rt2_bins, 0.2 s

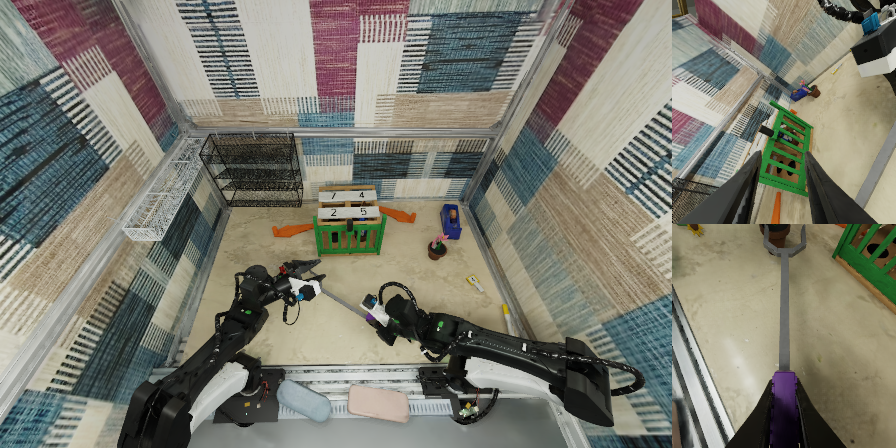R 151 -69 92, 39 55 -73, 83 -56 2, 21. L 249 93 239, 50 -86 -8, -55 -24 -80, 44. Camera -124 30 897, 64 1 -77, -1 -100 -2

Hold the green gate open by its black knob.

0 130 119 113 125 129 128 255 137 124 125 123 144 134 132
